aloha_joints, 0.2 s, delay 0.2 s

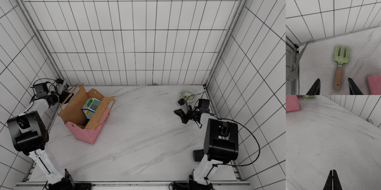R joints -13 101 55 -7 -52 -49, 410 -266 108, 54 68 -50, 79 -61 3, 0. L joints 23 113 84 -13 33 24, 522 429 162, 80 -23 -56, -26 -96 1, 45. Camera -130 -64 898, 66 1 -75, 0 -100 -1
[0.403, 1.972, 1.473, -0.230, 0.574, 0.423, 0.49, -0.235, 1.763, 0.958, -0.128, -0.900, -0.851, 0.00]

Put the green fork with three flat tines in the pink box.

[0.413, 2.118, 1.366, 0.098, 0.739, 0.465, 0.50, -0.235, 1.763, 0.958, -0.128, -0.900, -0.851, 0.00]
